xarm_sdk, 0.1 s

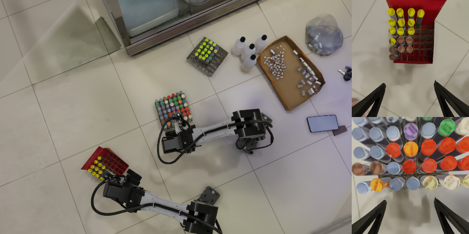R 285 1 51, 36 -22 -91, -61 -79 -4, 92. L 338 328 113, 41 1 -91, 5 -100 1, 92. Camera 179 174 1436, 11 -16 -98, -80 -60 0
right.set_servo_cartesian([284.6, 0.8, 51.1, -177.4, -24.8, -38.4])
right.set_gripper_position(850)
left.set_servo_cartesian([338.4, 328.4, 113.2, 179.2, -24.0, 3.3])
left.set_gripper_position(850)

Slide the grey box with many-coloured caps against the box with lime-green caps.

right.set_servo_cartesian([289.0, -16.5, 28.5, -179.7, -24.7, -37.3])
left.set_servo_cartesian([338.4, 328.4, 113.0, 179.2, -23.9, 3.3])
